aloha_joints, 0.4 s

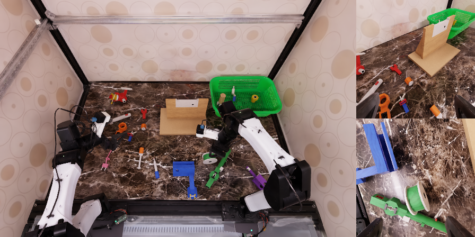R joints 23 87 72 -72 -20 -55, 244 -168 142, -6 34 -94, 95 -27 -16, 75. L joints 14 56 40 -19 51 28, 296 245 224, 70 -63 -35, -67 -74 0, 91. Camera -89 -15 912, 53 0 -85, 0 -100 0
[0.240, 0.970, 0.692, -0.337, 0.892, 0.496, 1.00, 0.407, 1.519, 1.257, -1.253, -0.347, -0.956, 0.83]

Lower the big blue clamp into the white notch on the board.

[0.241, 0.971, 0.692, -0.337, 0.892, 0.496, 1.00, 0.560, 1.681, 1.316, -1.315, -0.401, -0.991, 0.83]
